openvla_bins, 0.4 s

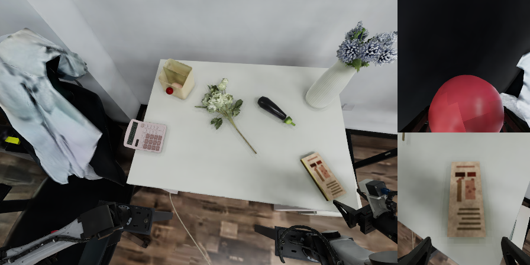R 462 201 585, -23 -31 92, 92 -37 10, 84. L -667 501 871, -6 -16 99, -41 -89 -17, 82. Camera 716, -7 -39 -92

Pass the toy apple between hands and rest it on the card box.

128 128 128 128 128 128 232 164 55 92 121 181 104 211
